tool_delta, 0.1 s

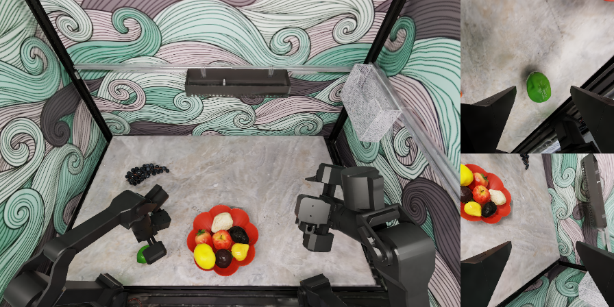R 184 513 293, -30 65 70, 19 -68 71, 86. L -272 809 289, -4 100 -8, 59 -4 -81, 74. Camera 894, 0 76 65, 100 0 0

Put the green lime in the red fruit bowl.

R500500500500500500499 L477493509498500476501
